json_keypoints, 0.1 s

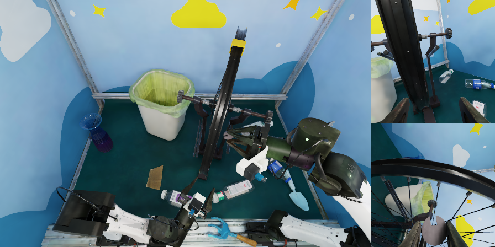R 178 -65 452, 46 87 -21, 24 10 97, 32. L 107 -2 263, 81 -56 20, -54 -83 -14, 62. Camera -101 86 870, 61 -4 -79, -3 -100 3
{"right": {"points": [122.8, -168.7, 477.1, 171.3, -67.5, 427.5, 183.8, -62.2, 477.3]}, "left": {"points": [10.5, 65.3, 239.6, 85.4, -35.4, 257.2, 129.3, 32.3, 268.8]}}

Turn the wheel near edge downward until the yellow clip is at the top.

{"right": {"points": [115.4, -176.4, 472.8, 161.9, -78.4, 416.3, 175.0, -70.2, 461.1]}, "left": {"points": [-22.4, 84.4, 296.6, 63.3, -8.3, 307.7, 101.0, 63.4, 316.3]}}
